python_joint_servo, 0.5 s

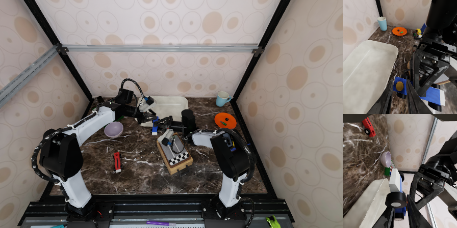R joints 26 109 56 40 -52 -101, 374 17 181, 21 97 -13, 0 13 99, 23. L joints -19 109 88 -29 46 38, 411 27 208, 18 -84 -52, -97 -23 2, 26. Camera -58 -53 795, 64 -2 -77, -1 -100 1
right.servo_j([0.460, 1.899, 0.981, 0.700, -0.911, -1.770])
right.gripper.move(0.023)
left.servo_j([-0.338, 1.899, 1.543, -0.501, 0.804, 0.667])
left.gripper.move(0.026)

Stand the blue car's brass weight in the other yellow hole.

right.servo_j([0.459, 1.899, 0.981, 0.700, -0.910, -1.770])
right.gripper.move(0.000)
left.servo_j([-0.338, 1.905, 1.552, -0.512, 0.809, 0.676])
left.gripper.move(0.005)
